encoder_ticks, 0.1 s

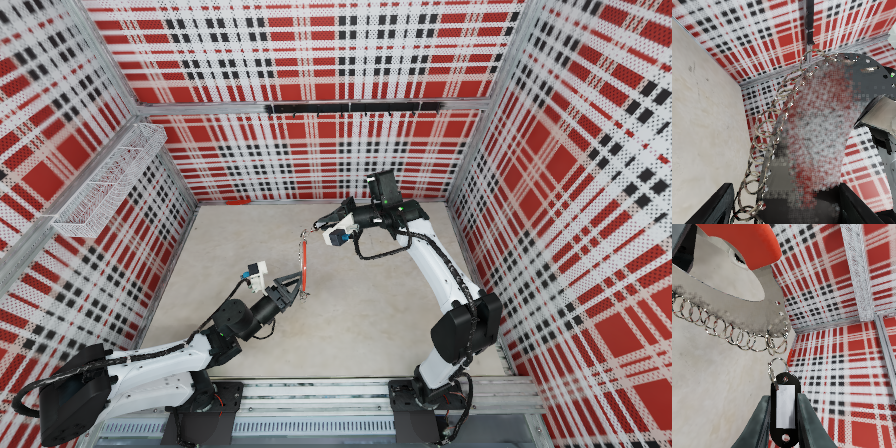R joints 20 94 97 -43 -52 -100, 342 -34 342, 15 91 -39, 47 28 84, 21. L joints -53 62 18 48 -8 -71, 233 34 244, 70 -71 7, -26 -17 95, 71. Camera -121 -71 894, 64 1 -77, 0 -100 -2
2279,3114,3150,1556,1451,913,21,1444,2759,2255,2598,1959,1240,71

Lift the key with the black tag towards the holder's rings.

2280,3119,3148,1559,1453,915,4,1444,2759,2255,2598,1959,1240,40
